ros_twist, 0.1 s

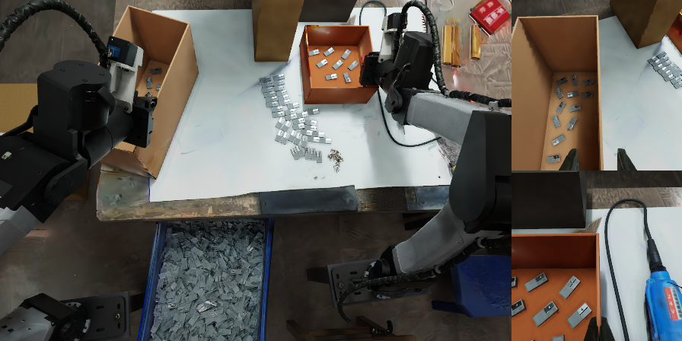R 492 -381 72, 82 -7 -57, -8 -100 0, 3. L 348 112 215, 70 -31 -65, -41 -91 -1, 31. Camera 61 -12 727, 27 -9 -96, -12 -99 6

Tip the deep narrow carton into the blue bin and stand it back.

right_twist: {linear: {x: 0.000, y: 0.000, z: 0.032}, angular: {x: 0.00, y: 0.00, z: 0.00}}
right_gripper: {position: 0.000}
left_twist: {linear: {x: 0.001, y: 0.001, z: -0.003}, angular: {x: 0.03, y: 0.03, z: 0.01}}
left_gripper: {position: 0.030}
